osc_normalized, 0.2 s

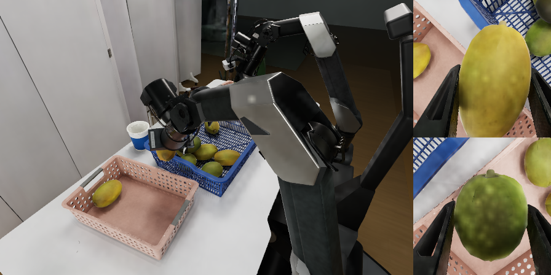R 438 -253 142, 34 20 -92, 65 -76 7, 56. L 442 206 169, 56 -28 -78, -64 -75 -19, 56. Camera 117 553 561, 39 -68 -62, -87 -50 0

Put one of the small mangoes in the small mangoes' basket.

[0.069, -0.131, -0.263, -0.073, 0.040, -0.008, 0.04, 0.076, 0.187, -0.089, 0.007, 0.042, 0.102, 0.04]
